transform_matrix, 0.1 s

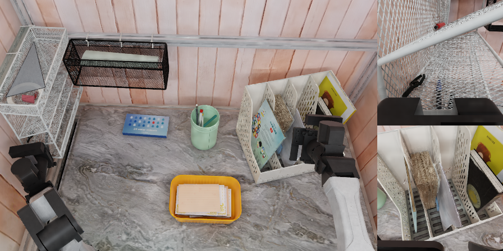R 342 -314 239, 76 -3 -65, -4 -100 0, 74. L 379 542 147, 97 22 -12, 23 -97 1, 8. Camera -192 26 1134, 57 2 -82, 4 -100 0
right matrix: 0.651 -0.037 0.758 0.342 -0.026 -0.999 -0.026 -0.314 0.758 -0.002 -0.652 0.239; gripper: 0.074
left matrix: 0.110 0.226 0.968 0.379 0.033 -0.974 0.223 0.542 0.993 0.008 -0.115 0.147; gripper: 0.008

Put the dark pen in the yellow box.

right matrix: 0.652 -0.036 0.757 0.342 -0.025 -0.999 -0.026 -0.314 0.758 -0.002 -0.653 0.239
left matrix: 0.110 0.211 0.971 0.366 0.021 -0.978 0.210 0.541 0.994 -0.002 -0.112 0.159; gripper: 0.000
